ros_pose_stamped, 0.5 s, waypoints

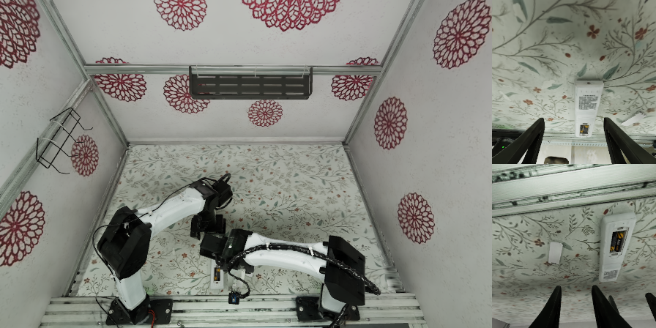R 124 -15 99, 17 -2 -99, 11 99 0, 39. L 225 90 75, -16 1 -99, 3 -100 -1, 73. Camera -107 -26 915, 62 -2 -78, -2 -100 1
right_pose: {position: {x: 0.1241, y: -0.0146, z: 0.0986}, orientation: {x: 0.056, y: 0.995, z: -0.003, w: 0.084}}
right_gripper: {position: 0.0391}
left_pose: {position: {x: 0.2254, y: 0.0904, z: 0.0747}, orientation: {x: -0.997, y: -0.016, z: 0.080, w: 0.006}}
left_gripper: {position: 0.0730}

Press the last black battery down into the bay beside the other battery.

right_pose: {position: {x: 0.1225, y: -0.0135, z: 0.0980}, orientation: {x: 0.052, y: 0.995, z: -0.004, w: 0.083}}
right_gripper: {position: 0.0400}
left_pose: {position: {x: 0.2078, y: 0.0986, z: 0.0941}, orientation: {x: -0.994, y: -0.021, z: 0.108, w: 0.002}}
left_gripper: {position: 0.0744}
